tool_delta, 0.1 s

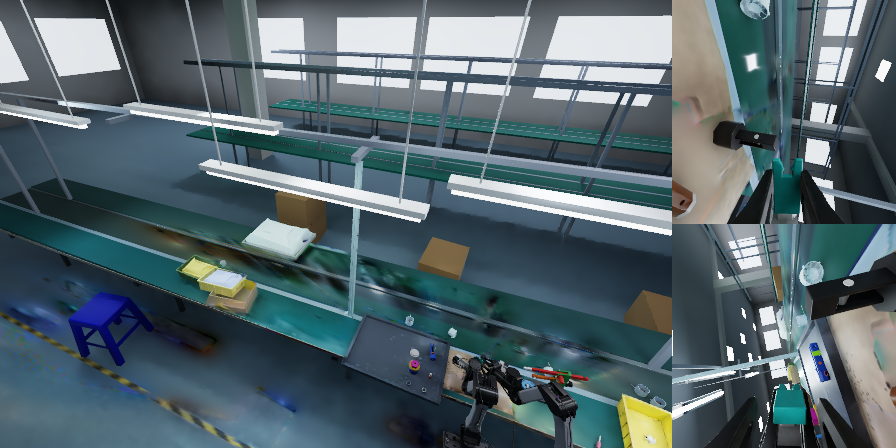R 831 1622 1078, -46 13 88, -10 98 -20, 49. L 802 1624 1091, 54 22 81, 9 -97 21, 21. Camera 1754, 0 54 84, 100 0 0

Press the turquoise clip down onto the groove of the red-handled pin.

R501502501500501500501 L500500500500500500479
